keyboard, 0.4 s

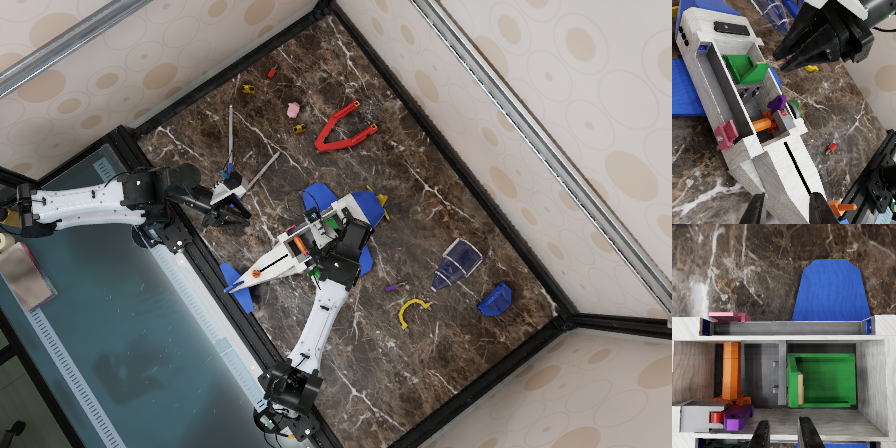R -33 1194 145, -30 87 40, 85 5 52, 16. L -221 1142 189, 83 45 -34, -2 -57 -82, 24. Camera 1346, 0 99 15, 100 0 0

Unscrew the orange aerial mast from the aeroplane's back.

R> x1 L> x1
